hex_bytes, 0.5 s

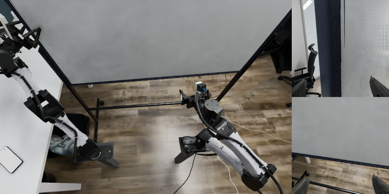R 222 688 429, -28 14 95, 96 0 29, 92. L -497 445 603, 62 -26 74, 77 1 -64, 92. Camera 896, 0 87 49, 100 0 0

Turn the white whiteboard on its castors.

8008008008008008000007C186F90E7527EE7E55B3
